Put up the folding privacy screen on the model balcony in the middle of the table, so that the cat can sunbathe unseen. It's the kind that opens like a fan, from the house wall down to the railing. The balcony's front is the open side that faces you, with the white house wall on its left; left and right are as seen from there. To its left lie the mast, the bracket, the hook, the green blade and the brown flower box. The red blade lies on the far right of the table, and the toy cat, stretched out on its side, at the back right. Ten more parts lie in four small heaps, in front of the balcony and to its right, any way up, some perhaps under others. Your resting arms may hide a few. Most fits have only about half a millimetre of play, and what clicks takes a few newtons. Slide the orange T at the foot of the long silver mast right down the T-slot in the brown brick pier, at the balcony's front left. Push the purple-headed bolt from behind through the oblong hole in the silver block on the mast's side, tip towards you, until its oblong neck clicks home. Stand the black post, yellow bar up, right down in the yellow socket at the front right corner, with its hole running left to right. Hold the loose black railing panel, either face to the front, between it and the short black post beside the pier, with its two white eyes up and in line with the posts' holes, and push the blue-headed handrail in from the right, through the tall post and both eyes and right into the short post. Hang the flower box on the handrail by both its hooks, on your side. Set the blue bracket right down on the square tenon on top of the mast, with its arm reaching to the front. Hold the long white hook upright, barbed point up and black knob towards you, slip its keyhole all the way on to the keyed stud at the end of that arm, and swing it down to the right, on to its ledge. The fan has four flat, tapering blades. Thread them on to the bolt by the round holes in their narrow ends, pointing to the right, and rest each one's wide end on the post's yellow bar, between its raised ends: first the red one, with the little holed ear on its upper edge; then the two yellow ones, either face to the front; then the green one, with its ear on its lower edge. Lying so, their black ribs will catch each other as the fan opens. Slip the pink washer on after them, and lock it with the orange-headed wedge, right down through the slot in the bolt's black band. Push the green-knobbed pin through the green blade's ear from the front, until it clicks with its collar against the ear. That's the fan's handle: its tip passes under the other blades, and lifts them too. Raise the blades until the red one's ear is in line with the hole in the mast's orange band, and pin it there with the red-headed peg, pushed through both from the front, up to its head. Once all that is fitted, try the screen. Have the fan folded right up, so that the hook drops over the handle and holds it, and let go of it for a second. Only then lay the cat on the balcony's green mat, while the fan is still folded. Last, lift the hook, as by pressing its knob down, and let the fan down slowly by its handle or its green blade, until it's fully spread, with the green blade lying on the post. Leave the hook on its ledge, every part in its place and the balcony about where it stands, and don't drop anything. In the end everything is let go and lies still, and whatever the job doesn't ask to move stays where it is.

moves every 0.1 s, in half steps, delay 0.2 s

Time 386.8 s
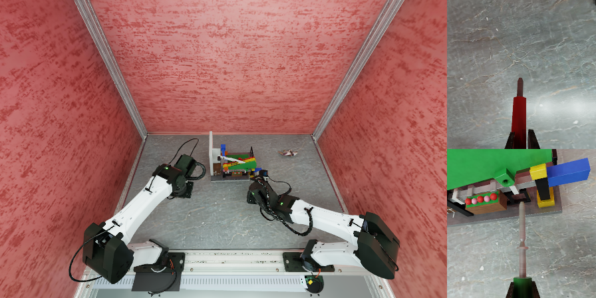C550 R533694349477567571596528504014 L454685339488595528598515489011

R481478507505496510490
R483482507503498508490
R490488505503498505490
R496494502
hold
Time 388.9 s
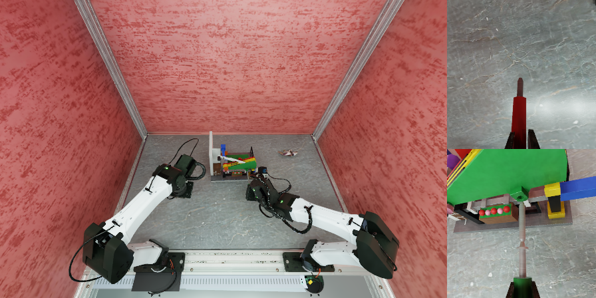C550 R530692352473564572595531508014 L454685339488595528598515489011

R497500503
R499498504
R499498504
R499496504
R497498503
hold
R500500503
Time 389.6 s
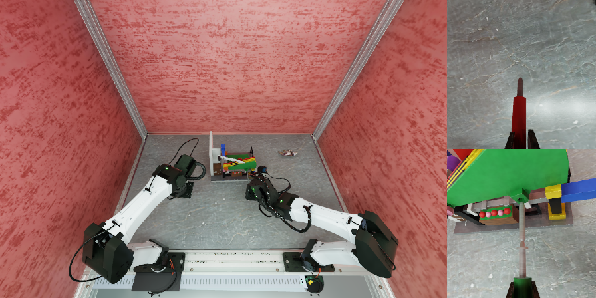C550 R530692352473564572595532508014 L454685339488595528598515489011

hold
R499498504
R496498505
R496498507500496500490
R496500510501494498490
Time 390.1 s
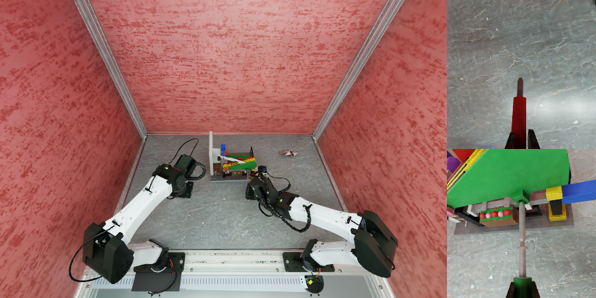C550 R530691353473564572595532508014 L454685339488595528598515489011

R499500513501492498490
R500498516500492500490
R498496514500492500490
R498496514500492500490
R498496514502492501490
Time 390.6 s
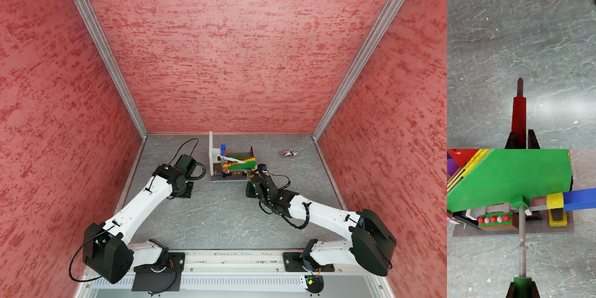C550 R531692356471564571595531510014 L454685339488595528598515489011

R498496514502492501490
R498496517502494501490
R497496519
R498496517502496501490
R498496517
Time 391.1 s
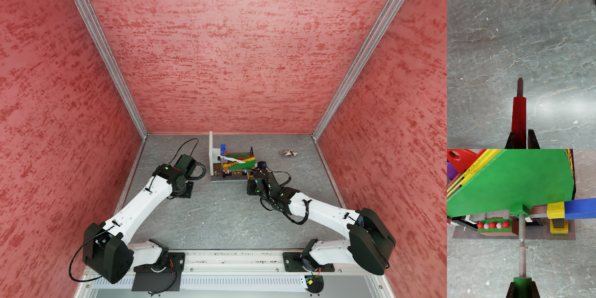C550 R531692358469564570594531513014 L454685339488595528598515489011

R498496517
R497496519
R497496519503498500490
R499496520
R498496517
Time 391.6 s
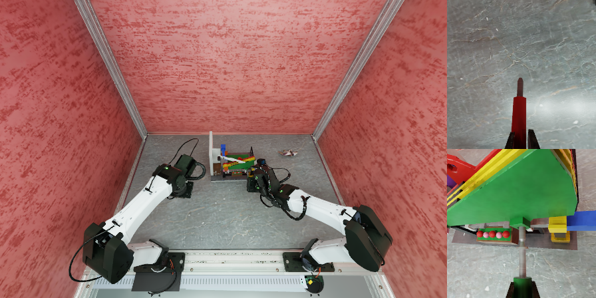C550 R531691361467564569594531515014 L454685339488595528598515489011

R497496519
R499496520
R499496520
R500494518
R500492518503500503490
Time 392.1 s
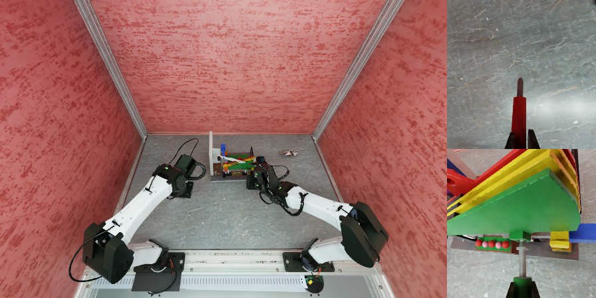C550 R530691364467564569594531516014 L454685339488595528598515489011

R500490518
R501486520506504502490
R503482524509506502490
R505480525510506504490
R505480525510506504490
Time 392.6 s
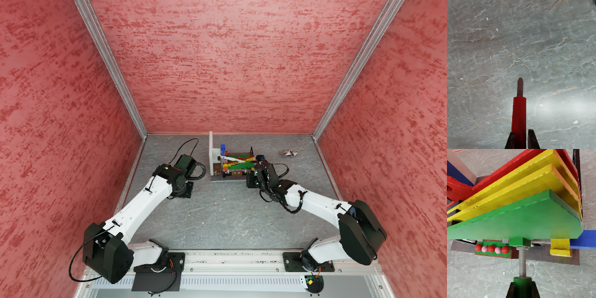C550 R530691366466565568594531516014 L454685339488595528598515489011

R503480524510506504490
R500500500500500500490
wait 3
R501502487493512499490 L512500516514492493490
R502502473484524497490 L528500532527484487490
R497484473487526497490 L543502545538478478490
R494468476488524495490 L553504549542474470490
R496450483496520499490 L557496550544472464490
R498436487499514502490 L559490551545472460490
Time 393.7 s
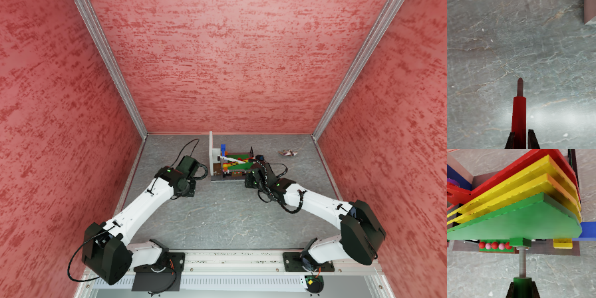C550 R529689364471568567595531509014 L458686343492593536599511495011

R492446488497508500490 L560486547542474457490
R488452487496506499490 L558482543541476456490
R482452490498504499490 L558476540538476453490
R480456493500504497490 L559474536538478451490
R477462496500506494490 L559468533536478449490
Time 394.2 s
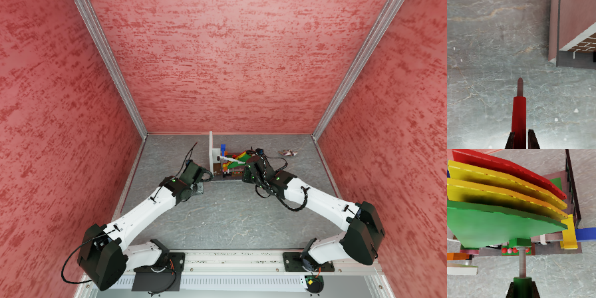C550 R526677363474568569595532504014 L469687349504583555599489508011

R474464499500506494490 L557466529535480448490
R466466497500504497490 L556460527532482448490
R463468494 L553458525530484447490
R475482492 L552454519529486446490
R491494492 L551452515527488444490
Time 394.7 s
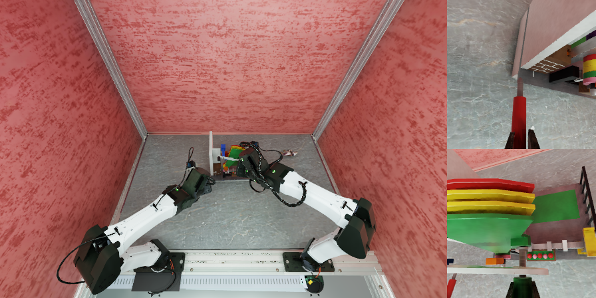C550 R518667365473566570594533505014 L480685353518570569592462514011

R509506492500506494490 L549450508524488442490
R511506494501506496490 L546448505523488440490
R508504494 L545446500523490440490
R507504495 L542444497521490439490
R508504497 L541442493520494438490
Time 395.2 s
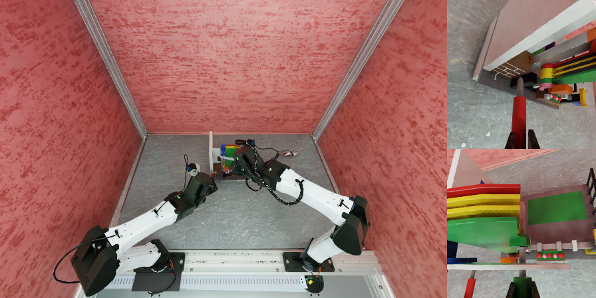C550 R515665364474567570594533505014 L489680354532554577576436514011

R507504498 L540438490520496435490
R506504500 L538434496518500434490
R501500498 L536432505518502434490
L531436519516504439490
R498496496 L530446526515508447490
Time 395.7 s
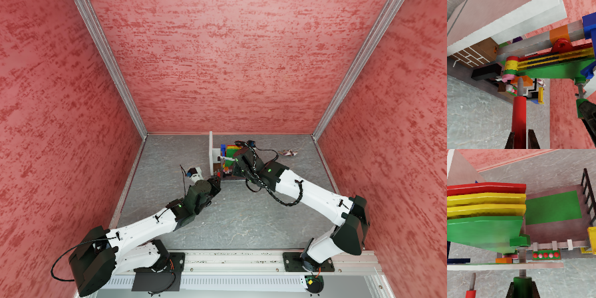C550 R516666364477567571595531502014 L496674352544536582551415510011

R497498497 L523464523510508461490
R497496497 L514472520510506474490
R497496497 L510476516507506482490
R497496497 L504480520508504488490
R497496497 L504480520506504490490
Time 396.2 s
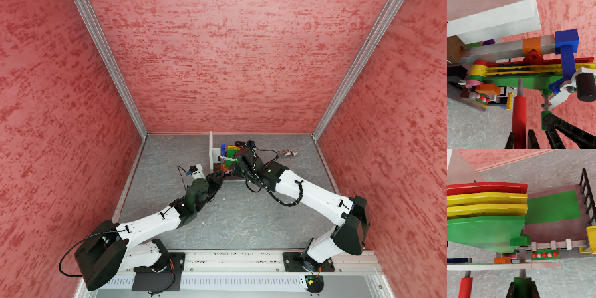C550 R517666364477567571595531502014 L500669357550521584531405505011

R496496499 L505476518506504490490
R497496500 L508470518509504489490
R497496500 L509466521509504489490
R497496500 L508466518509504489490
L508468512509504489490
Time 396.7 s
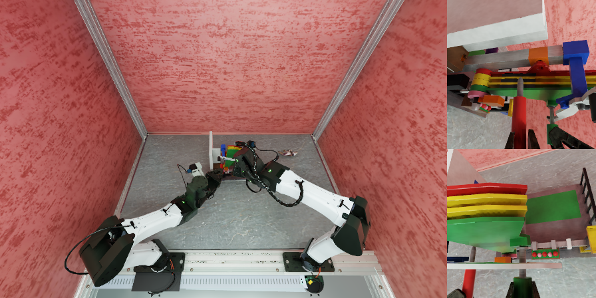C550 R517666364476567571595531503014 L499671360550522584531405507011

L509468505509504489490
L509470502509504489490
L507470504508504491490
L509472502508504491490
L506476502507504492490
